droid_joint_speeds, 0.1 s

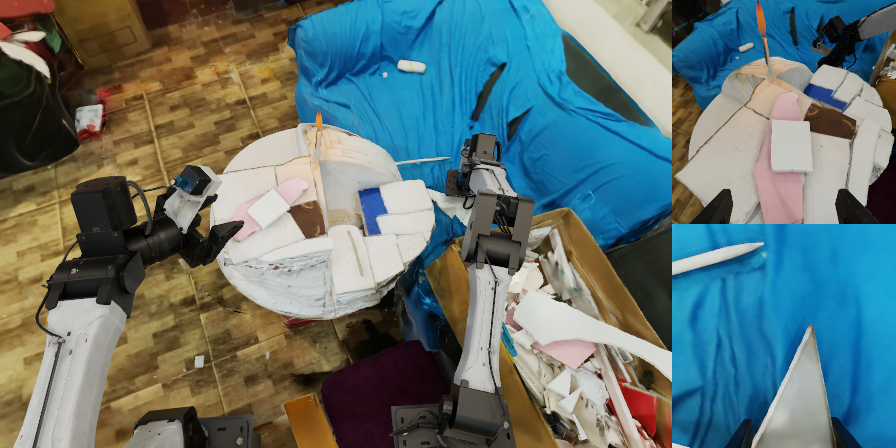R joints -16 168 130 -28 -3 -4, 585 -389 38, 40 -7 -91, -19 -98 -1, 46. L joints 3 67 57 -32 41 35, 326 136 439, 60 -62 -50, -75 -66 -8, 64. Camera -10 -32 1044, 45 -1 -89, -5 -100 -1

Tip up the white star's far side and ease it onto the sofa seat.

[-0.01, -0.01, -0.06, 0.15, 0.03, -0.03, 0.92, 0.00, 0.00, 0.00, 0.00, 0.00, 0.00, 0.33]
